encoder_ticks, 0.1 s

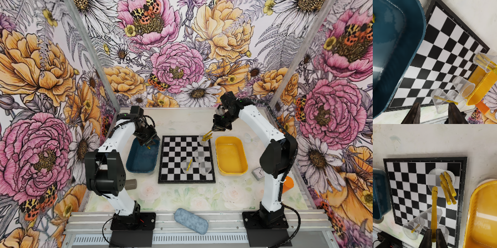R joints 20 116 114 -70 -20 26, 406 -92 191, 15 42 -90, 0 -91 -42, 6. L joints -2 98 81 -61 26 -35, 353 220 159, 18 -45 -88, 46 -75 48, 32. Camera -126 68 879, 64 -1 -77, -1 -100 1
2280,3370,3342,1254,1816,2339,6,2026,3161,2975,1351,2341,1649,32

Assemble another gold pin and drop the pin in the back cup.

2282,3368,3343,1254,1817,2339,0,2010,3218,2988,1391,2145,1578,32
